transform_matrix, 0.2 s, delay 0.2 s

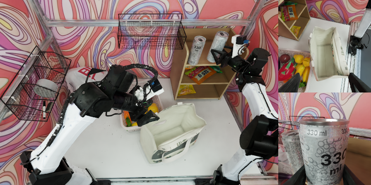R 520 -328 422, 86 51 6, 51 -86 0, 56. L 192 18 398, 22 -73 -65, -96 -29 0, 82. Camera -131 63 872, 65 0 -76, -1 -100 -1
right matrix: -0.050 0.508 0.860 0.520 -0.029 -0.861 0.507 -0.328 0.998 0.001 0.058 0.422; gripper: 0.056
left matrix: 0.192 -0.956 0.222 0.192 -0.617 -0.293 -0.731 0.018 0.764 0.003 -0.646 0.398; gripper: 0.082

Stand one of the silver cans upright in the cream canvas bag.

right matrix: -0.035 0.629 0.777 0.419 -0.035 -0.778 0.628 -0.262 0.999 -0.006 0.050 0.402; gripper: 0.035
left matrix: 0.192 -0.956 0.222 0.192 -0.617 -0.293 -0.731 0.017 0.764 0.003 -0.646 0.398
